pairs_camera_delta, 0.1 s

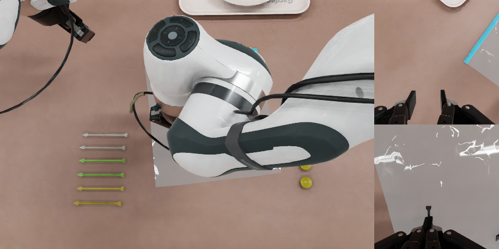R -3 8 873, 5 34 94, 100 5 -7, 2. L -213 -194 873, 24 13 96, 70 66 -26, 40. Camera 865, -2 -35 -94

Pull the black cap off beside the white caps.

R: position x=+40 y=-20 z=-11 rotation rx=-0.3 ry=+1.0 rz=+7.0 grip=-2 | L: position x=+45 y=+15 z=-1 rotation rx=+1.9 ry=+1.6 rz=-1.8 grip=-1
